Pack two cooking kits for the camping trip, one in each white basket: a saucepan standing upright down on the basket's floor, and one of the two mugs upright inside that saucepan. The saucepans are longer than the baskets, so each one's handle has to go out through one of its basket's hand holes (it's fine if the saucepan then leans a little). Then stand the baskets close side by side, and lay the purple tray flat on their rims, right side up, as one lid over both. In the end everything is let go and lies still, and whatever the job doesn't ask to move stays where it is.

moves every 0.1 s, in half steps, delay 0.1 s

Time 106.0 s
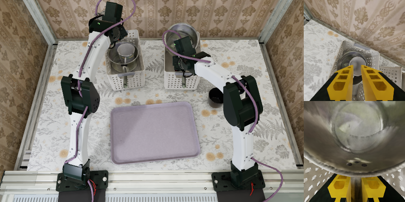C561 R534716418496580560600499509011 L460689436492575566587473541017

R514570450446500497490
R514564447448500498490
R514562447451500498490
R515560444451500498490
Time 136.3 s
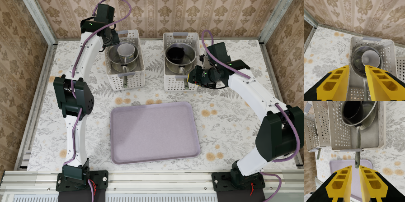C561 R542701379456582536588548497015 L452691430491581558596493525036

R508514440512486519500 L487480482497510503500
R509514447514486519500 L487480482497510503500
R511518453516488518500 L490476482497510503500
R513522454517488517500 L490478482496510501500
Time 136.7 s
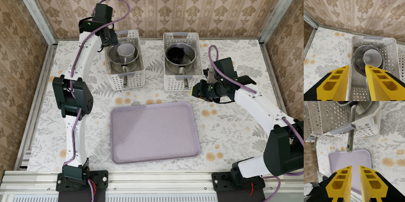C561 R545707367450581532585553498015 L451691429491581558597495523036

R513526454517488517500 L490480482496510501500
R511528455519490515500 L490476485499510501500
R511530455519490515500 L491472487500510500500
R508528458519490515500 L491470487500510500500
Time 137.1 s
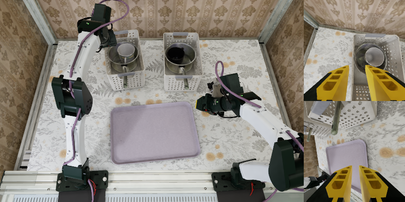C561 R549716356446579530582557499015 L449692428490582556598497520036

R506524465520490514500 L491470487500508500500
R503516473519490512500 L494470487501508499500
R498510480521490511500 L495468488501506499500
R498506486519492510500 L495466488503506497500
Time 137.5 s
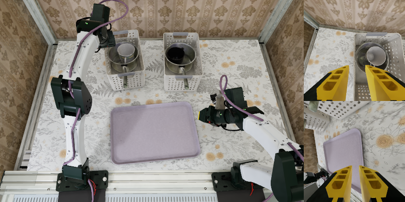C561 R551722349443576530580560500015 L449692428491583555598499519036

R498506489519492510500 L494468490501506499500
R498502494518494508500 L495468491503506497500
R497500497518494508500 L495466491503506497500
R497500497517494507500 L495468491503506497500
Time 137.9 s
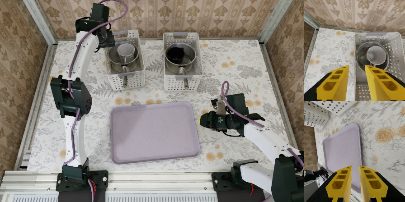C561 R552724345441575530579562501015 L448692427491583555598499518036

R497500497517494507500 L495468491503506497500
R498502494517494507500 L496470493
R497500497517494507500 L499478496
R496496501515494505500 L502488496
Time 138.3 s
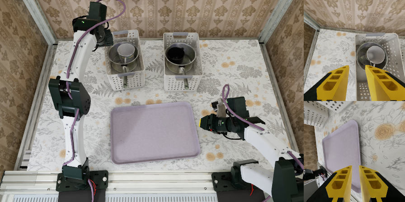C561 R552726343440574530578562502015 L447688427492583556599498516036

R495492507515494505500 L502494496
R495490507515494505500 L500494497
R495490507515494505500 L500494497
R495490507515494505500 L500496500
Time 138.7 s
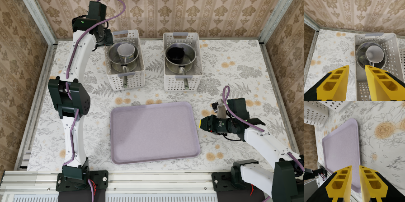C561 R552726343439573531578563503015 L448688426493583556599498515036

R495492507512496505500
R497494505508498503500
R498496504
hold
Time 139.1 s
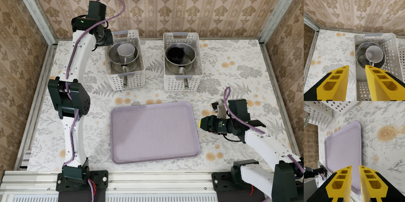C561 R552725344437570534576564508015 L448688426493583556599498515036

hold
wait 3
L499512501
L499524501
L500546503
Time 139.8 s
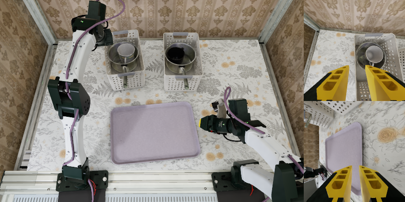C561 R552725344437570534576564508015 L447688426493583556599498515036

L501568507
L502580511
L505576517
L503554519507498499500
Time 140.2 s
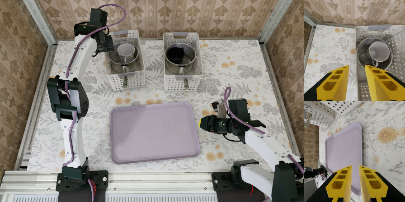C561 R552725344437570534576564508015 L447699424493585552599499515036

L504538520510498499500
L505532517510498499500
L505536512507498499500
L504528507
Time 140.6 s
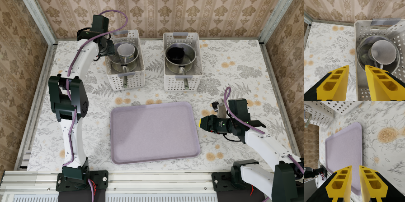C561 R552725344437570534576564508015 L447704426493584554599498515036

L504524507
L504524507
L504526504
L503530503
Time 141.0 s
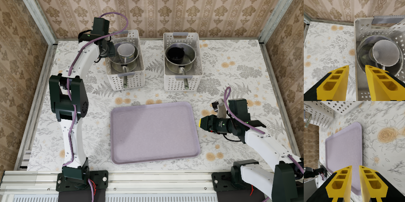C561 R552725344437570534576564508015 L447706426493583555599498515036

L503530503
L503528503
L503522503
L503520500
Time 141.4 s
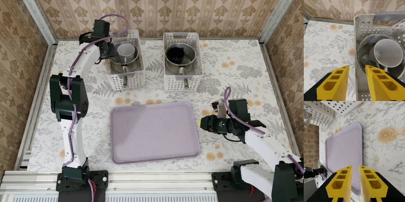C561 R552725344437570534576564508015 L447708427493583555599498515036

L503518500
L503518500
L503516500
L503514500
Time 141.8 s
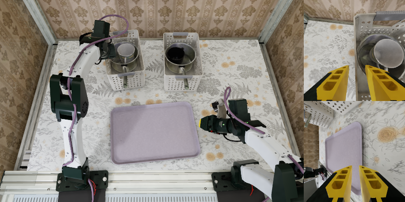C561 R552725344437570534576564508015 L447709427493583556599498515036

L501514499
L503508500
hold
hold
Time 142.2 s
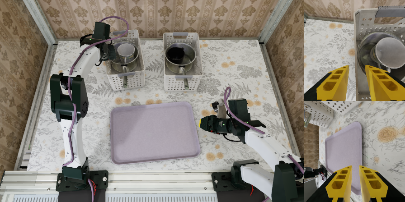C561 R552725344437570534576564508015 L447711427493583556599498515036

hold
hold
hold
hold
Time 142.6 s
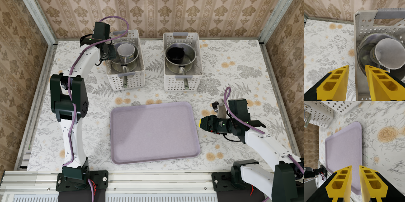C561 R552725344437570534576564508015 L447711427493583556599497516036

hold
hold
hold
L499500499499500501464
L497500497499500501464
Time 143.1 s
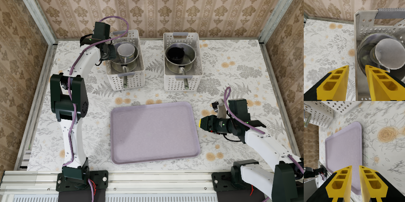C561 R552725344437570534576564508015 L447711427493583556599497516014

L497500497499500501487
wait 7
L499474499
L499446499
L502410496
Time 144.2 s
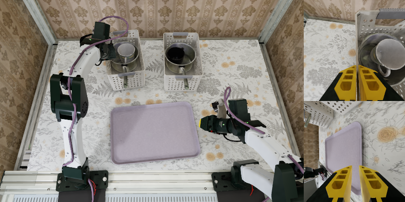C561 R552725344437570534576564508015 L447710426493583555599498517003

L506380500
L527398495510510496498
L550420493520514490498
L576452507528518486498
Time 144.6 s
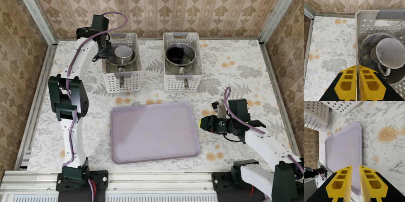C561 R552725344437570534576564508015 L445705419488589544599506515003

L592454517529522485498
L599460530528522483498
L588464536526520485498
L574464544525516483498
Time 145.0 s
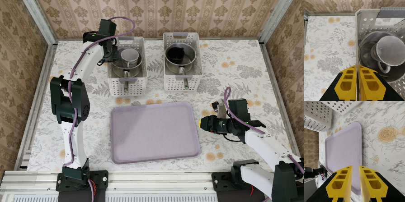C561 R552725344437570534576564508015 L454705417492588547600506507003

L564466551525512483498
L558466556524510482498
L556468560524508482498
L559470563524508482498
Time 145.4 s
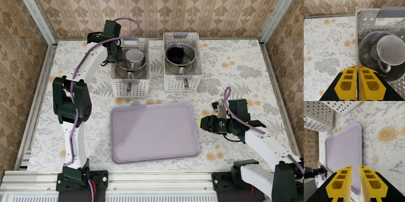C561 R552725344437570534576564508015 L457706417493588548600506504003

L561470563524508482498
L560472562522508483498
L560472562522508483498
L553472557521508481498
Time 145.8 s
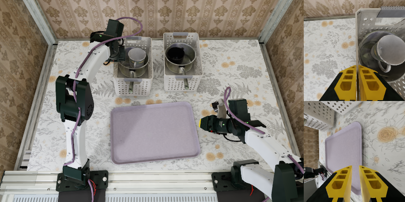C561 R552725344437570534576564508015 L460706420494587549600506502003

L548470551519506483498
L541470546519506483498
L541468546519504483498
L540470545519504483498
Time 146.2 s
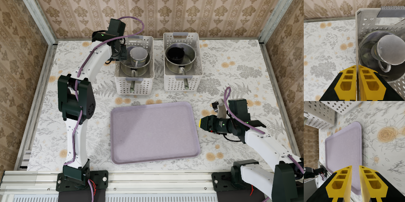C561 R552725344437570534576564508015 L461706421494587549600506502003

L540470545519504483498
L537470542519504483498
L532468536518504484498
L525466531518502487498
